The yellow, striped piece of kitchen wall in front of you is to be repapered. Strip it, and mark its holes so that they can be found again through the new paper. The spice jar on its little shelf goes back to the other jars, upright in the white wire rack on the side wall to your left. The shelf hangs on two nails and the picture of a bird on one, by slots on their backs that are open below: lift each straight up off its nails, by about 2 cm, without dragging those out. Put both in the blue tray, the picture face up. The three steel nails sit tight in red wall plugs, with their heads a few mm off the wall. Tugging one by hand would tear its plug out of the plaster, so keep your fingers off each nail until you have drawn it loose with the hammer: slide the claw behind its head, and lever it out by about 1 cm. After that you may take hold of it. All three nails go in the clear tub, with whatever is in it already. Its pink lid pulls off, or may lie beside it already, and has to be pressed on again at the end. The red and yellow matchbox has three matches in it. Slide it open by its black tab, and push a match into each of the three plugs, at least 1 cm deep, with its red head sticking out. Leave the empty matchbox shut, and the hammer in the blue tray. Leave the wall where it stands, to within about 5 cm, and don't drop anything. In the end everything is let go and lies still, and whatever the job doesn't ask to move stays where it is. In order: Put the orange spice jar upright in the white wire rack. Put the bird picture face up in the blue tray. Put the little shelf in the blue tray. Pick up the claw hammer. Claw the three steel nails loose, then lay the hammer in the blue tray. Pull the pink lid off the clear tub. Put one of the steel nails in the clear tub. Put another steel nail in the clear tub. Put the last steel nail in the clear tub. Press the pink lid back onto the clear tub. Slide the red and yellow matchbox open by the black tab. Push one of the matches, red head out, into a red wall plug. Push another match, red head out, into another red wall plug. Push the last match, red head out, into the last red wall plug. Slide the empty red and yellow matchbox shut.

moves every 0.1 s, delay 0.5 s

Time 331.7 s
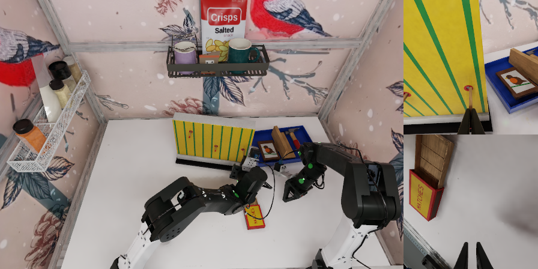C550 R578712347461589476574546550011 L541689383509522597597520486003

L501505499498502502498
L501505499498502502498
L501505499
L501505499
L500504500
L498503501499500501498
L497502502
L496501503
L496501503
L495501504
L495501504
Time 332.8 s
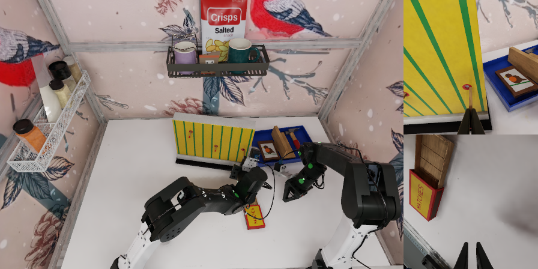C550 R578712347461589476574546550011 L541690382510523597597520485003

L495501504
L496501503
L496501502
L497501502
L497501501
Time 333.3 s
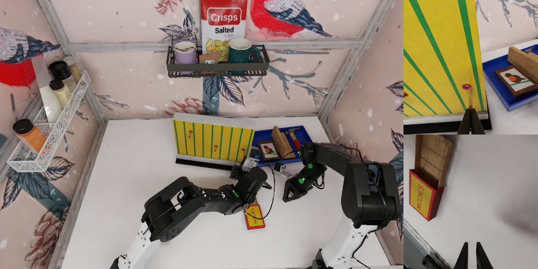C550 R578712347461589476574546550011 L541690383510523597597520485003

L497501502
L497501502
L497501502
L497501501
L497501502
L497501501
L497501501
L497501501
L497501501
L497501501
L497501501
L497501501
L497501501
L498500501
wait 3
L499499501
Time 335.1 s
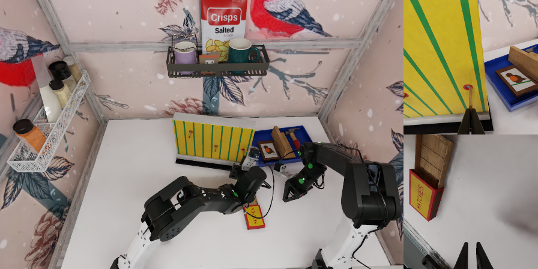C550 R578712347461589476574546550011 L540690383510523597597521485003

hold
L498497501501499499498
L498496502501498499498
L497495502501498498498
L496495503502497498498
L496494503502497498498
L497494503502497498498
L497495502502497498498
L497494503502497498498
L496495503502497498498
L496494503502497498498
L496495503502497498498
L497495503502497498498
L497494503502497498498
L496494503502497498498
L497495503502497498498
L497495503502497498498
L496495503502497498498
L497494502502497498498
L497495503502497498498
L496494503502497498498
L497494503502497498498
L497494503502497498498
L497495503502497498498
L497494503502497498498
L497494503502497498498
L497494503502497498498
L496495503502497498498
L497495503502497498498
L497495503502497498498
L498495501502498498498
L500495499502498498498
L500495499502498498498
L500495499502498498498
L500495499502498498498
L500495499502498498498
L500495499
L501497499
L502499499
L502499499
L502499499
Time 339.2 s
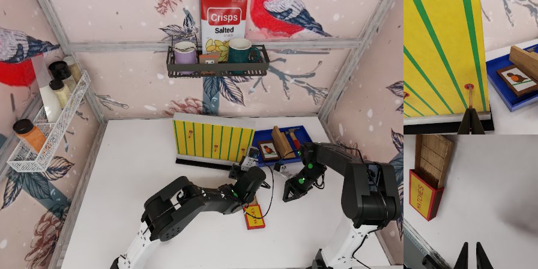C550 R578712347461589476574546550011 L540690383510523597597521485003

L502499499
L502499499
L502499499
L502499499
L502499499
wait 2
L502501500
L502502500
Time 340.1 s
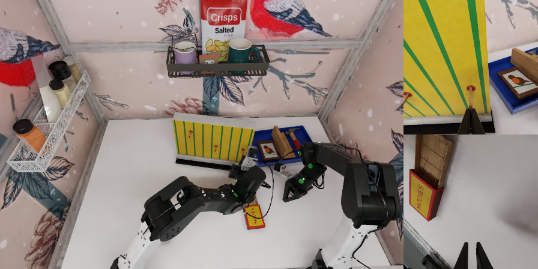C550 R578712347461589476574546550011 L540689383509521597597520487003

L502502499
L502502499
L502501500
L502502500
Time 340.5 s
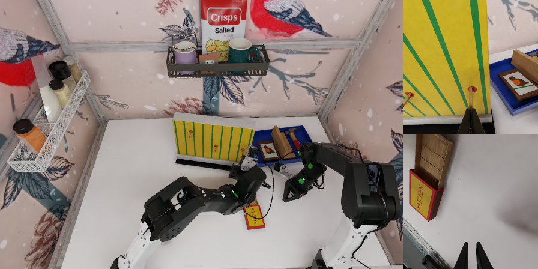C550 R578712347461589476574546550011 L539689383508521598597519488003

L502502500
L502502499
L502502499
L502503499498502501498
L502505499498502502498
L502505499498502502498
L502505499498502502498
L502505499498502502498
L502505499498502502498
L502505499498502502498
L502505499498502502498
L502504499
L502503499
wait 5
L500499501
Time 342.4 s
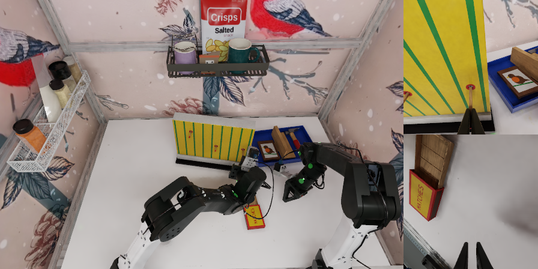C550 R578712347461589476574546550011 L540690383509522597597521487003

L499499502
L499500503
L498499504
L498499504
L497499504
L498499503
L498499503
L498499502
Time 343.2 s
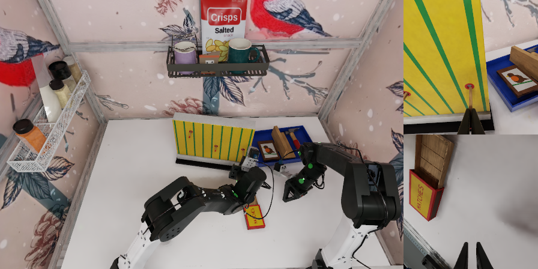C550 R578712347461589476574546550011 L540690383510523597597521486003

L498499502
L498499503
L498499502
L498499502
L498499503
L498499503
L498499502
L498499503
L498499502
L498499503
L498499502
L498499502
L498499502
L498499502
L498499503
L498499503
L498499502
L498499502
L498499502
L498499502
L498498503
L498498503501499499498
L497497504
L497496504501498498498
L497496504
L497496504
L497496504
L497496504
L497496504
L497496504
L497496504
L497496504
L498496503
L498496502
L499496502
L499495502
L499495502
L499495502
L499495502
L499495502502499498498
L499495502502499498498
L499495502502499498498
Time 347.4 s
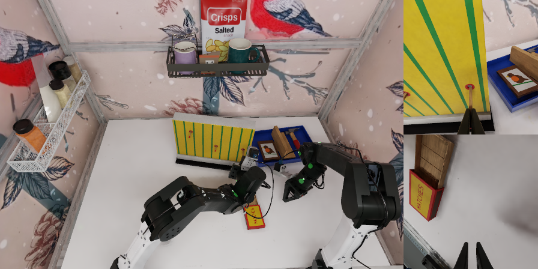C550 R578712347461589476574546550011 L540690383510523597597520486003

L499495502502499498498
L499495502
L500497500501499499498
L501499499500500500498
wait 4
L503499497
L505499495
L505499495
L504499495
L503499496
L502499497
L502499497
L502499497
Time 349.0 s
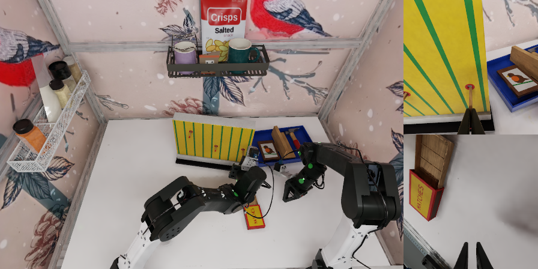C550 R578712347461589476574546550011 L540690383509523597597521486003

L502499497
L502499497
L502499497
L502499497
L502499498
L502499498
L502500498
L502502497
L502502497
L502502497
L502502497
L502502497
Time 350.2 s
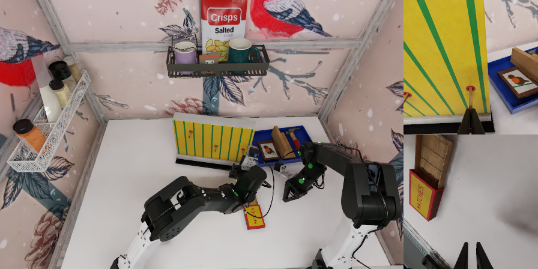C550 R578712347461589476574546550011 L540689383508522597597520487003

L502502497
L502502497
L502502498
L501502498
L500502499
L500502499
L501502499
L501502499
L501502499
L500502499
L500502499
L500502500
L500501502
L500501502499500496498
L501501502498500492498
L502501502498500488498
L502501502498500486498
L502501502498500489498
L502501502498501493498
L502501502499501496498
L502501502499502497498
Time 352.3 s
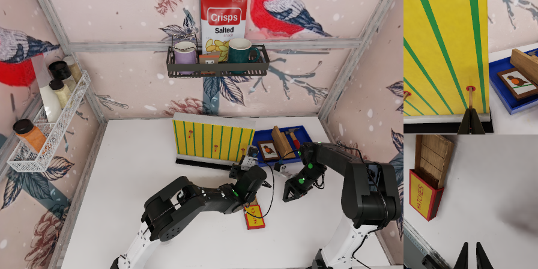C550 R578712347461589476574546550011 L540689383508522597598516488003

L501501502
L501501502
L501501502
L501501502
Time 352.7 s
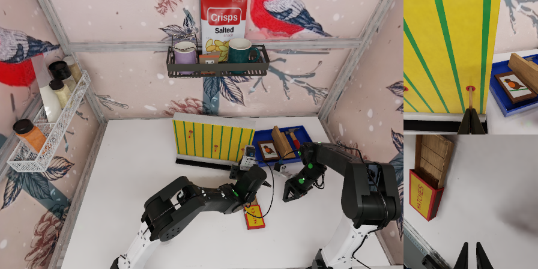C550 R578712347461589476574546550011 L540689383509522597599508489003

L501501502
L501501502
L501501502
hold
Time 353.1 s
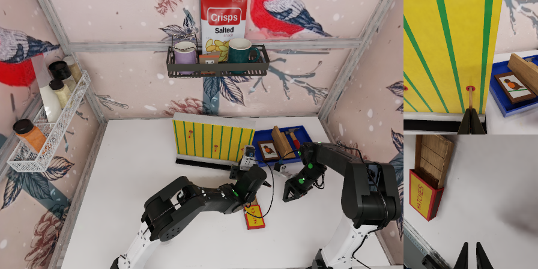C550 R578712347461589476574546550011 L540689383509523597599507490003

hold
L501501497
L501501497
L500501497
L499501498
hold
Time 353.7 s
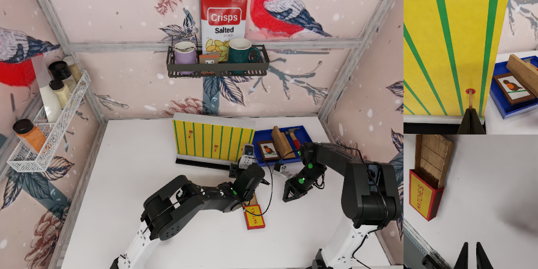C550 R578712347461589476574546550011 L540689385511523597599505488003

L499501498
hold
L499501498
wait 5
L499500503500501501498
L500501506501503500498
L500501506501503500498
L502500507501503500498
L502500510
L502500513
L503500514
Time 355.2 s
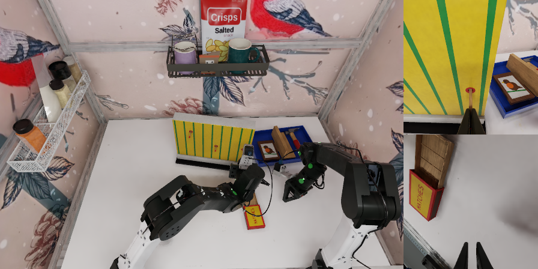C550 R578712347461589476574546550011 L540690384511523597599505488003

L504500513
L504501511
L504501510
L504501510
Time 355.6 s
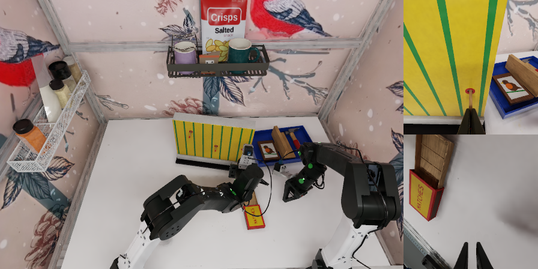C550 R578712347461589476574546550011 L540690385513522597599504486003

L504501509
L504501509
L504501509
L504501509
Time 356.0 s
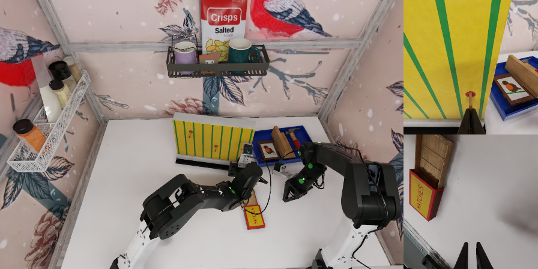C550 R578712347461589476574546550011 L540689386513523596599504485003

L504501509
L503501507
L502501504
L502501501
L502501501
L502501501
L501501501
hold
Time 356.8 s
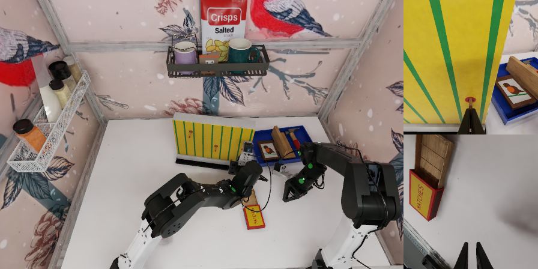C550 R578712347461589476574546550011 L540689388513522597599504485003

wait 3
L501501500500501500540
L501501500500501500540
L501502500500500500533
L499503500499500501509
L498504500499499501505
L498505499
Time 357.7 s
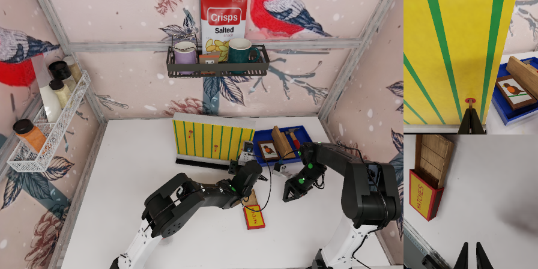C550 R578712347461589476574546550011 L540689388514522597599505485010

L498505499
L498505499
L495506485
L492506471
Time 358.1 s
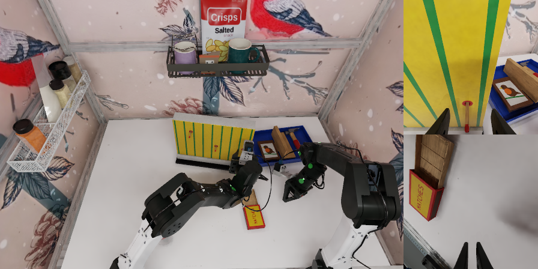C550 R578712347461589476574546550011 L541688389515521597599503484049

L491510455495498502500
L494506444492498501500
L501502438487496499540
L502507436482494499540
L499520435477492502521
L497528435474490504500
L493530434473490505500
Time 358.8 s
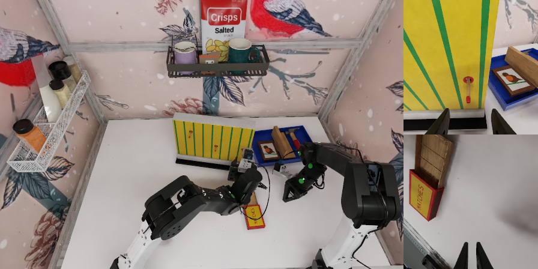C550 R578712347461589476574546550011 L540694381515525596598507483049

L490533433472489507500
L488542431471490509500
L487549429470491512500
L482547437473492513500
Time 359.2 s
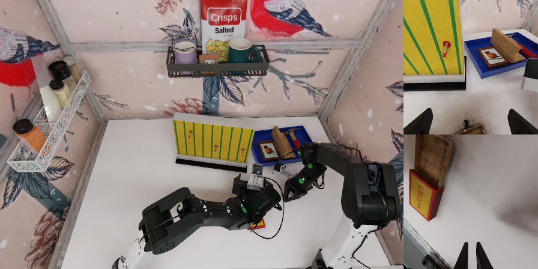C550 R578712347461589476574546550011 L548697361516540590598501482089

L480539446477492512500
L478525466485493510500
L479514481491495509500
L479509491496496508500
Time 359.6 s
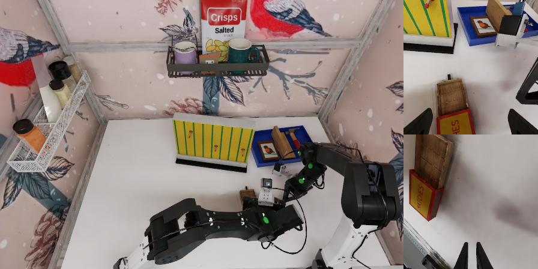C550 R578712347461589476574546550011 L554701342514561578599494487089

L482506495498497507500
L484505496499498507500
L485505496499498507500
L485505497500498507500
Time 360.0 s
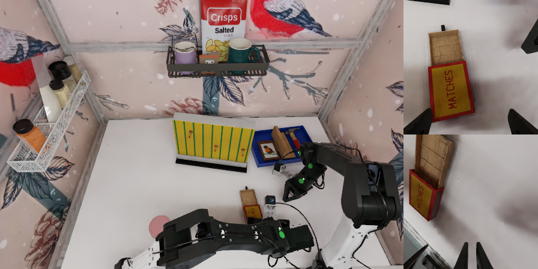C550 R578712347461589476574546550011 L555710327508576564600496491089

L485504497500498506500
L485505497500499507500
L485505498500499507500
L485505497500499507500
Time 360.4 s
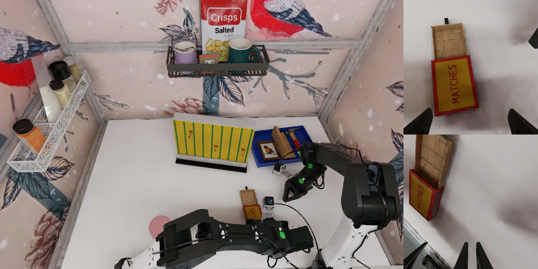C550 R578712347461589476574546550011 L554711326507578562600497493089

L485505497500499507500
L485505497500499507500
L485505497500499507500
L485505497500499507500
L486504498500499506500
L488504500500499505500
L491503500500499504500
L493503500501499503500
L494503500
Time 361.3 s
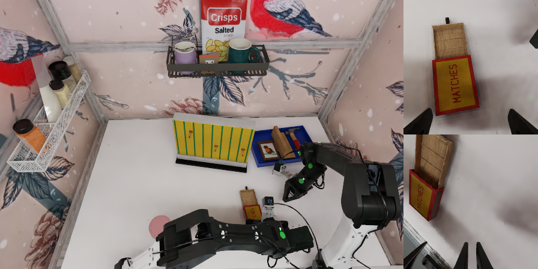C550 R578712347461589476574546550011 L553711326506578562600497494089

L495502500
L495502501
L495502501
L495502501
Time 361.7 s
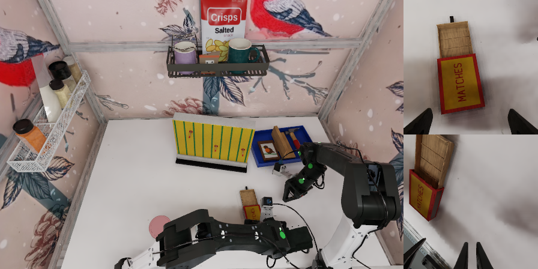C550 R578712347461589476574546550011 L552711326504579562600500494089

L495502501
L495511503
L494520505501498502500
L493528506501498502500
L495530507
L497521507
L500509507
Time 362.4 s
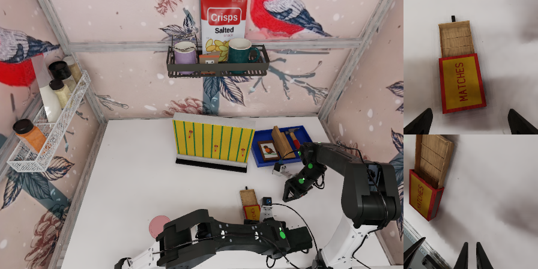C550 R578712347461589476574546550011 L551712326503579562600500495089

L501502505502498498500
L500500504501499499468
L499500504501499499468
L499500504501499500483
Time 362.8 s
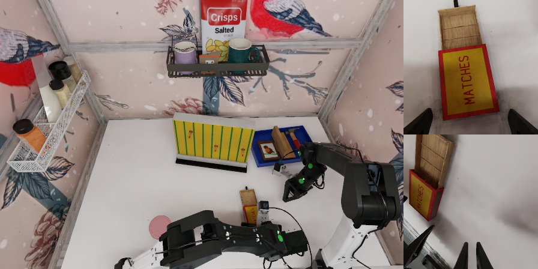C550 R578712347461589476574546550011 L549719326500579561600504495089

L499500504501499500493
L499500503501499500493
L499500504501499500493
L498500504501507500490
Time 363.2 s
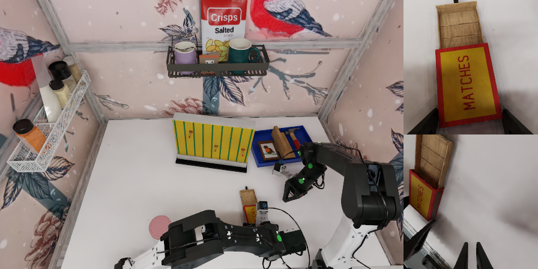C550 R578712347461589476574546550011 L549721326500579561600503496070

L496500505501515500490
L494500505501521500490
L495500505500525500490
L497500506499527500490
L499499505498528500490
L499499504498529500490
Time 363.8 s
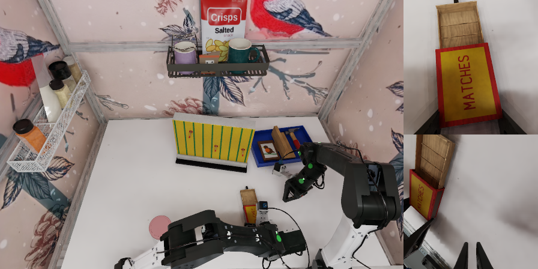C550 R578712347461589476574546550011 L549721326502578562600502493065

L499499503499530500490
L499499502499530500490
L500499502499530500490
L499499501499530500490
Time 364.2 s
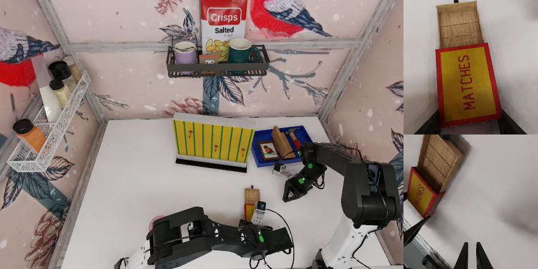C550 R578712347461589476574546550011 L546721327516578561596502472065

L498499501500531499490
L499499498499532499490
L499499496499532499490
L500499495499524499490
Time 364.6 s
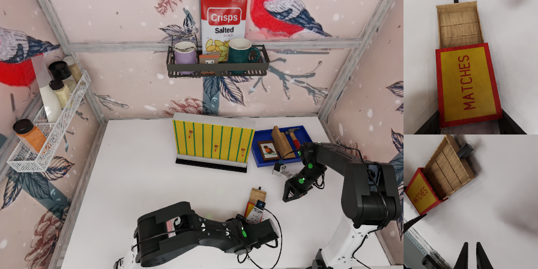C550 R578712347461589476574546550011 L545721328530579554585502448065

L502499493499517499490
L502499491499511499490
L502499491499508499490
L502499491498507499490
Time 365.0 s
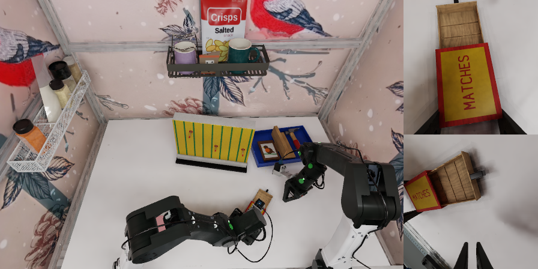C550 R578712347461589476574546550011 L543721330543579544570502428065

L501499492498506499490
L501499492498506499490
L501499492498505499490
L501499491498505499490
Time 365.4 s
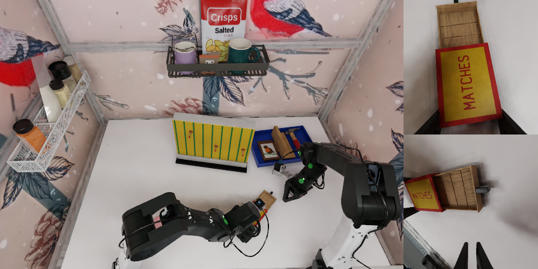C550 R578712347461589476574546550011 L543721331548579539561503421065

L501499492498505499490
L501499492498505499490
L501499492498505499490
L501499492498505499490
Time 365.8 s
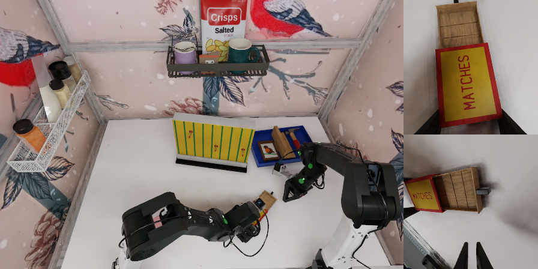C550 R578712347461589476574546550011 L543721331548579539560503420065

L501499492498505499490
L501499492498505499490
L500499493499504499490
L500499494499503499490
L500499495
L500499496
L500499496
L500499496
L500499497
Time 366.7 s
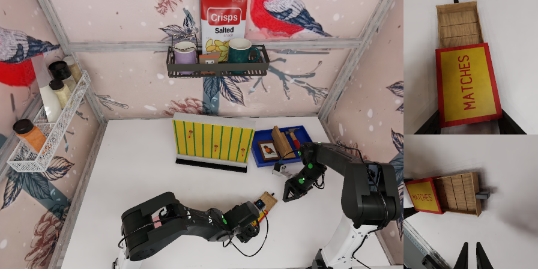C550 R578712347461589476574546550011 L543721330549579537558502418065

L500499496
L500500497
L500499497
L500499498
R497506510500495500500 L500499498
R494513519500489500500 L500500498
R494519523500487500500 L500499498
